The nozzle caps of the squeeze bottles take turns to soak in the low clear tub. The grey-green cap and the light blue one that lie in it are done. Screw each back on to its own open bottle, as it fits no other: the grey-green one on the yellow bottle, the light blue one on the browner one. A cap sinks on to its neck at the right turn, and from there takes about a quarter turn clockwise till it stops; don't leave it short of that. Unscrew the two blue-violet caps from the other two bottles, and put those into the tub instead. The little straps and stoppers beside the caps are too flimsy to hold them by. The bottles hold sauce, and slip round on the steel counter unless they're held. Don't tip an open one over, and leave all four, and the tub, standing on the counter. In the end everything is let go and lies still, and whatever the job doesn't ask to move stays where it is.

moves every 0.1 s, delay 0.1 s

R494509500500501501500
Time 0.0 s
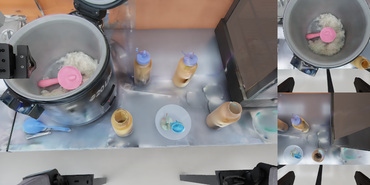C566 R607597318498587549600501504092 L429599311498589545600501502092

R488518500501503502500
R480528501502504503500
R476526503506506502500
R477523507509508502500
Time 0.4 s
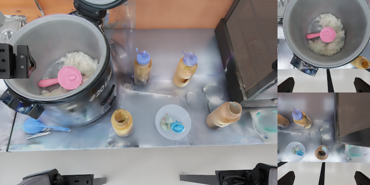C566 R602607317495590544600504504092 L429599311498589545600501502092

R486511510510508502500
R488511514511509502500
R486515517513509502500
R479523515513509502500
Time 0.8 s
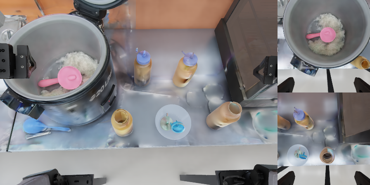C566 R595616317496588547600505500092 L429599311498589545600501502092

R485513514512508502500
R486509518514509502500 L506503502499500499477
R485510521516509502500 L511506504498499497477
R479519519515508502500 L516509506496499496488
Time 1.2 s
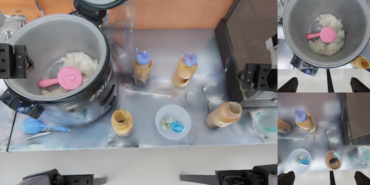C566 R589626319497586551600506496092 L430599311499589545600500502076

R485511517513508502500 L513509505496498497500
R485508519515508502500 L519513507495497495500
R482510520516508501500 L526515509493495494500
R477519518516507501500 L532519511492495493500
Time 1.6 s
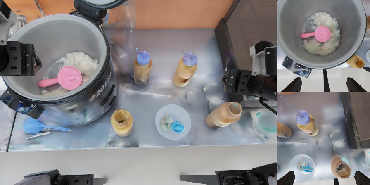C566 R582635321498582557599507493092 L436602313503591542600496501070

R483512516514507501500 L524517510493494495500
R483512517514508501500 L523517509493492495500
R480514516515507500500 L526517510493490495500
R475522513514505499500 L533520513492490494500
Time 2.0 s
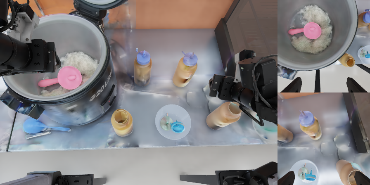C566 R575643322500578563599507492092 L446607316508593535599490504070

R482516511512505500500 L525517511494491495500
R482512512514506500500 L525516511494489496500
R478511511515505500500 L528516511494488496500
R472519507515504499500 L536519512493489495500
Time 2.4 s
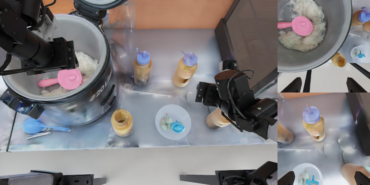C566 R567652322502573568600504492092 L455612318512595528598485511070

R480513507513504500500 L527515511495490497500
R480510506514504500500 L527514511496489497500
R477509505516504500500 L530513510496488497500
R471516500516502499500 L536516511495488497500
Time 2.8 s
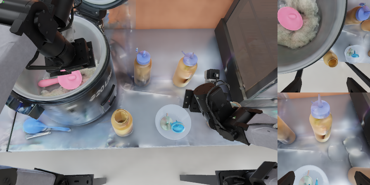C566 R559661321503568573600501495092 L466618320513597521597482519070

R480513500514503500500 L528513511496490498500
R480509500515502501500 L527512511497490499500
R477507499517502501500 L529512509498490500500
R471513493517500500500 L536516508497490500500
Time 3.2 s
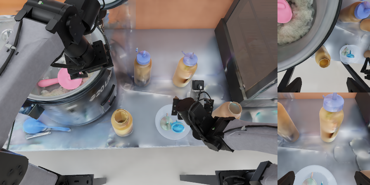C566 R551669319503561579600497498092 L475625322514598515595482527070

R479509494514501500500 L529514507497491501500
R479505494515501501500 L526516508498490502500
R476504493517500502500 L525517507499489502500
R470510488517497501500 L530521506498489503500
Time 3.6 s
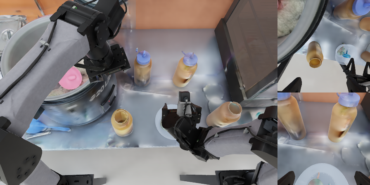C566 R543676314500553585600493504092 L486631322513599511593484534070

R475505491515498502500 L525518506498490503500
R474500491516499503500 L524521506499489504500
R470499489517498503500 L523522505500488505500
R468505482517496501500 L527525503500488505500
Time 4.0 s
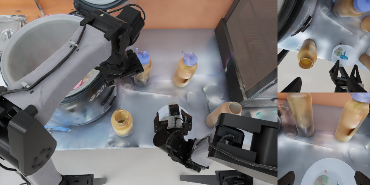C566 R535682308495544589599490510092 L494638322510599508590488541070

R477504485515497501500 L523522503500490505500
R479502484514497502500 L523523502500489504500
R477502482515497503500 L523523502501487504500
R473506475515495502500 L526527500501487505500
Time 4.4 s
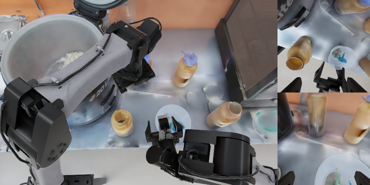C566 R527688302488535593598487517092 L503646321506600506587492548070

R479504479513497501500 L522523500500489505500
R480502480512497503500 L522524499500488504500
R477503481511498504500 L523524498501487504500
R474508476511496504500 L525527496501486504500
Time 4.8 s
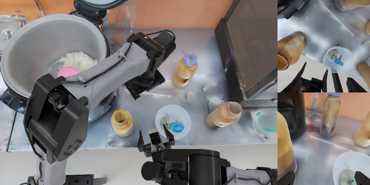C566 R518692294479525595596486525092 L511655319503600505583495556070

R480507479509497502500 L522524496500488504500
R479507485507498504500 L522525494500487503500
R475507489506500505500 L522526494500486502500
R469511489505499506500 L526529491500485502500
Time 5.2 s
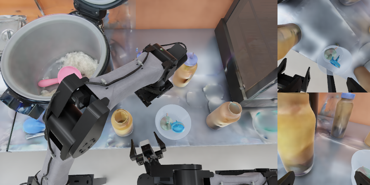C566 R509696287472517594594488530092 L519663316502600503577497564070

R477510490504499504500 L521525492500488502500
R483509496503500503500 L523525491499487502500
R485509501502501503500 L524526490499486501500
R481510504501502505500 L527530487498486501500
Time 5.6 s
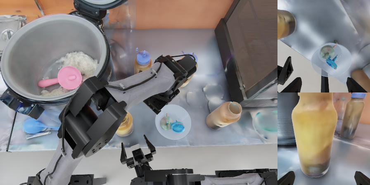C566 R500699284468513594594493533092 L526671313501600502569498572070

R487509504501502503500 L521526487498489501500
R492509503501502501500 L521528486498489501500
R496509503500501500500 L521528488498489500500
R497510504 L521530488498490500500
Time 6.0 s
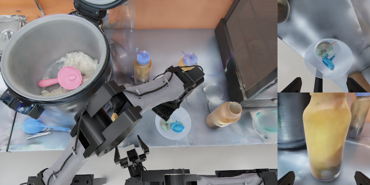C566 R494700284467511594594499533092 L533679310501600502562498578070

R499509504 L517526489497492500500
R501510504 L510524490497494501500
R502510503500501497500 L505521494498496501500
R503510503500501497500 L502520495498497502500
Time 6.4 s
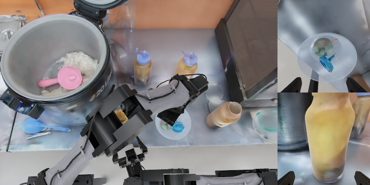C566 R492700284467511594595501533092 L538686307502600501557498582070

R503510503500501497500 L501521493498498502500
R503510503500501497500 L499521492497499503500
R503508502500501497500 L498519491497499503500
R502505501 L494519490497500504500
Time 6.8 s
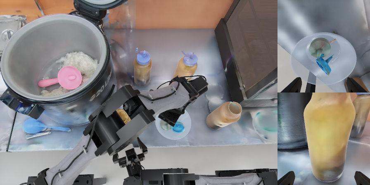C566 R493701285468511594595499532092 L539690308503600502556496583070

R501502500 L492518490496500505500
L489520490496500506500
L488520489496500507500
L489517490496500506500
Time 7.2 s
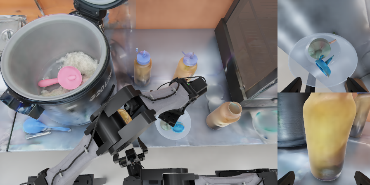C566 R493702285468512594595498532092 L539692308503600502556496583070

L490514490496500506500
L490513491497500505500
L490513491497500505500
L490513491497500505500
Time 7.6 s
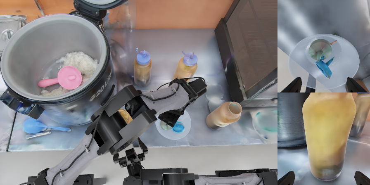C566 R493702285468512594595498532092 L539692308503600502556497583070

L491511491497500505500
L493508493497500504500
L495503494498500503500
L495500496
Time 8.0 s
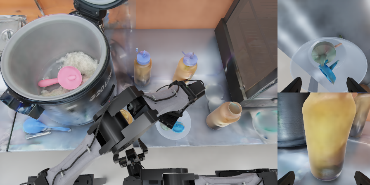C566 R493702285468512594595498532092 L538696306500600500556500583069

L495499497
L495499497
L497498498
L498498499
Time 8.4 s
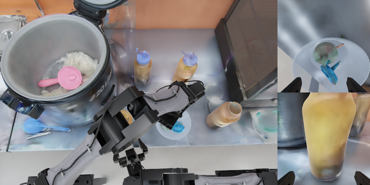C566 R493702285468512594595498532092 L537696306499600499556501583069

hold
hold
L501498501
L501498501
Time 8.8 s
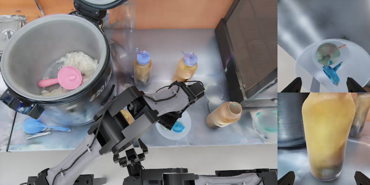C566 R493702285469511594595498532092 L536696305498600498556503583069

L502498501
L502498501
L501498501
L501498501
L501498501
L501498501
L501499501
L501499501
R498501508501502501500 L504507502
R497503516501505502500 L506515503501500498500
R496503520502506502500 L508523503
R498502521502507501500 L509532504
R498501517502506500500 L509536504502500498500
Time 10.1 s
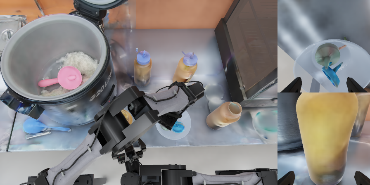C566 R492704289473510596596501527092 L536698305497600498556503583069

R498500514502505499500 L511534505503500497500
R499501514502505498500 L514530508503500495500
R499502514502505497500 L514528509504500495500
R500503514502505496500 L513528509504500495500
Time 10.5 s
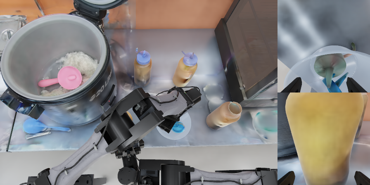C566 R490704294478508597598502522092 L536707304497600497556504583069

R500503512501504496500 L513526509504500495500
R500503510501503496500 L513521509504500495500
R500504509501503495500 L512519508503500496500
R499505509501503495500 L510517507502500497500
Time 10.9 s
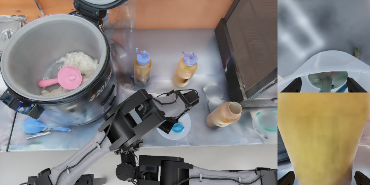C566 R490705297482507598598503518092 L537713305498600498556502583069

R500505508501502495500 L509515507502500497500
R500504509501502495500 L506513505
R500504510500503496500 L504511503502500498500
R499503508500502496500 L504511503
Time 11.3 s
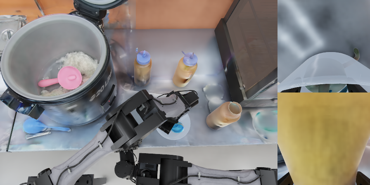C566 R489706299485506599599501515092 L538715305499600499556502583069

R498501505500501497500 L503511503
R498501501500499498500 L502511502
L503511502
L503511502
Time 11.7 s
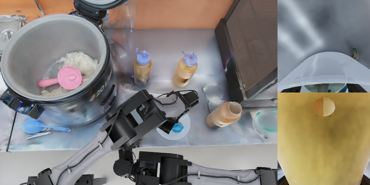C566 R489705300486506599599502514092 L538715305499600499556501583069

L502511502
L502509502
L502506502
L501502501
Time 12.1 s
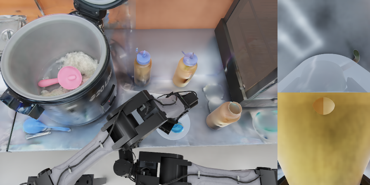C566 R489706300486506599599501514092 L538717306500600500556500583069

hold
hold
hold
R499500500500499500460 L500500501500500501460
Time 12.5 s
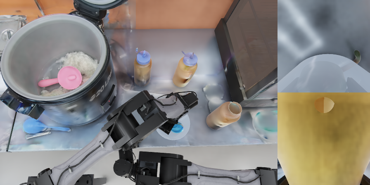C566 R489706300486506599599500514092 L539718306500600500556500583069

R499500500500499500460 L500500501500500501460
R500500500500500500460 L500500501500500501460
R500500501500500500460 L500499501500500501460
R500500501500500500460 L499499501500500501460
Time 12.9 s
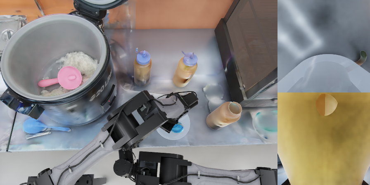C566 R489706300486506599599500514074 L539718306500600500556500583057

R500500501500500500460
hold
L498500500
L498500499
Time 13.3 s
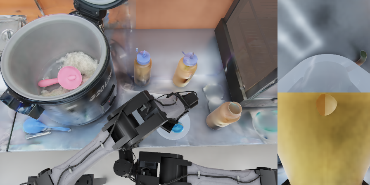C566 R489706300486506599599500514074 L539718306500600500556500583057

L498499499
L498500499
L498500500
L498500499
L498500499
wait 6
L495494501
L491488502
L490471503
L490455502
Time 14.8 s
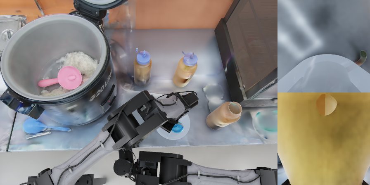C566 R489706301485506599599500515074 L538718306499600500556501583057

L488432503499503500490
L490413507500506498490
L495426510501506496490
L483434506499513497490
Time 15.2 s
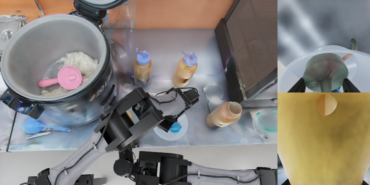C566 R489706301486506599599500515074 L534704305496600498557504582038

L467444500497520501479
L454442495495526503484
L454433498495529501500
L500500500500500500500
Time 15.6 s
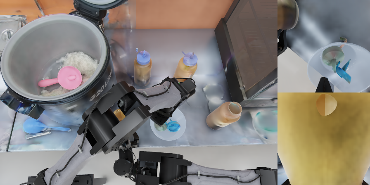C566 R489706301486506599599500515074 L524690304491599494569510572000

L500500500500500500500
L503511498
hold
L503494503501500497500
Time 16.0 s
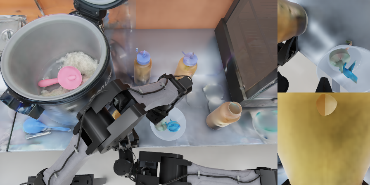C566 R489706301486506599599500515074 L521689304488599493570514570000

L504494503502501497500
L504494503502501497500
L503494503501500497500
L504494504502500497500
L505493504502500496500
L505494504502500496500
